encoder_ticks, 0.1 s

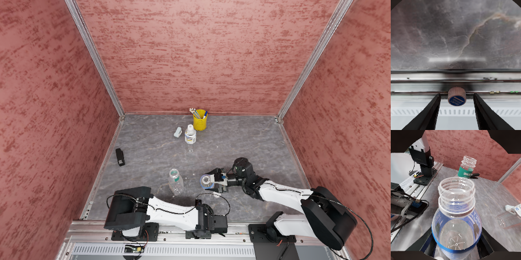R joints 37 76 25 23 -47 -38, 187 -14 128, 5 94 -34, 96 5 26, 58. L joints -88 97 56 -48 0 -90, 0 28 17, -1 0 -100, 0 -100 0, 55. Camera -118 51 875, 64 -1 -77, 1 -100 2
2464,2911,2327,2308,1509,1621,58,1043,3157,2681,1503,2051,1024,55

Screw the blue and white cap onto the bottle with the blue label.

2460,2915,2325,2289,1526,1618,20,1040,3157,2675,1513,2051,1020,54
